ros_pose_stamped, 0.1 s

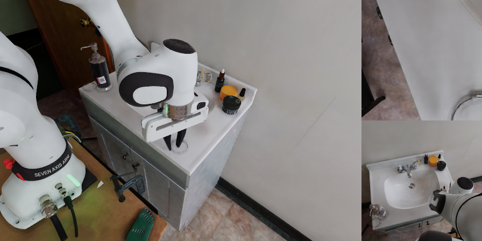R 268 -222 27, -1 -1 -100, 92 -40 -1, 24. Camera -39 -440 534, 58 38 -72, 59 -80 6
pose: {position: {x: 0.2679, y: -0.2218, z: 0.0274}, orientation: {x: 0.835, y: 0.550, z: -0.010, w: 0.001}}
gripper: {position: 0.0240}

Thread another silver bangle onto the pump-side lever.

pose: {position: {x: 0.2671, y: -0.2177, z: 0.0174}, orientation: {x: 0.831, y: 0.556, z: -0.004, w: 0.004}}
gripper: {position: 0.0238}
